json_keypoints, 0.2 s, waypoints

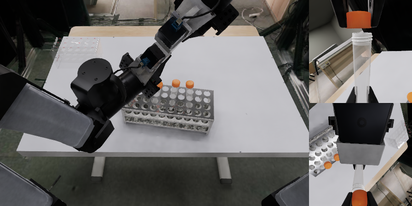R 302 -39 288, 25 37 -89, 55 70 45, 20. L 327 -7 206, 72 -69 8, -58 -67 -47, 14. Camera -56 14 549, 59 0 -81, 0 -100 0
{"right": {"points": [271.2, -83.8, 395.5, 290.8, -53.2, 279.4, 312.8, -25.2, 297.4]}, "left": {"points": [239.7, 74.9, 196.8, 316.7, -18.8, 198.4, 336.4, 3.9, 214.4]}}

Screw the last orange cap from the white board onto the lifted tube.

{"right": {"points": [270.9, -83.8, 395.4, 293.5, -49.3, 281.8, 309.4, -29.1, 294.8]}, "left": {"points": [239.3, 69.7, 206.6, 321.3, -18.4, 210.8, 332.8, -5.0, 220.1]}}
